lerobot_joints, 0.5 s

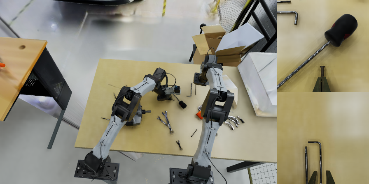R joints -9 141 124 -53 -1 -2, 552 -316 57, 33 -4 -94, -13 -99 0, 14. L joints -29 150 122 -40 39 60, 444 -140 14, -6 -69 -72, -99 11 -3, 3. Camera -109 30 918, 54 3 -84, 8 -100 1
{"right_j1.pos": -9.1, "right_j2.pos": 141.0, "right_j3.pos": 124.1, "right_j4.pos": -53.4, "right_j5.pos": -0.8, "right_j6.pos": -1.7, "right_grip.pos": 15, "left_j1.pos": -29.0, "left_j2.pos": 150.0, "left_j3.pos": 122.1, "left_j4.pos": -40.4, "left_j5.pos": 39.1, "left_j6.pos": 60.2, "left_grip.pos": 3}

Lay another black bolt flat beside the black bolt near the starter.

{"right_j1.pos": -9.1, "right_j2.pos": 141.0, "right_j3.pos": 124.1, "right_j4.pos": -53.4, "right_j5.pos": -0.8, "right_j6.pos": -1.7, "right_grip.pos": 14, "left_j1.pos": -29.2, "left_j2.pos": 151.6, "left_j3.pos": 128.2, "left_j4.pos": -48.0, "left_j5.pos": 36.4, "left_j6.pos": 60.5, "left_grip.pos": 0}
